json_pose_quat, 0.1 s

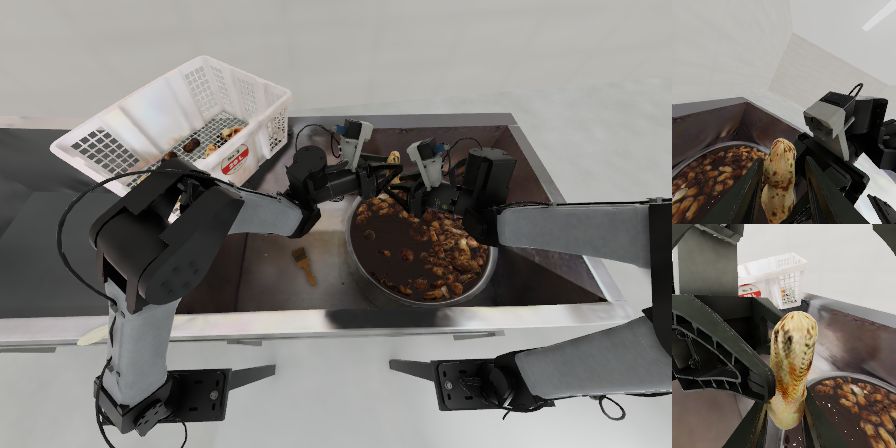R 389 -144 115, 54 76 -35, 75 -63 -20, 32. L 405 -136 164, 30 -95 6, -85 -24 47, 43. Camera 59 -2 564, 47 -3 -88, -3 -100 1
{"right": {"position": [0.389, -0.144, 0.115], "rotation": [0.315, -0.768, -0.296, -0.472], "gripper": 0.032}, "left": {"position": [0.405, -0.136, 0.164], "rotation": [0.559, 0.633, -0.259, 0.468], "gripper": 0.043}}

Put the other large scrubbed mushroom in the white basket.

{"right": {"rotation": [0.316, -0.767, -0.297, -0.472], "gripper": 0.030}, "left": {"position": [0.405, -0.142, 0.149], "rotation": [0.559, 0.639, -0.259, 0.460], "gripper": 0.038}}
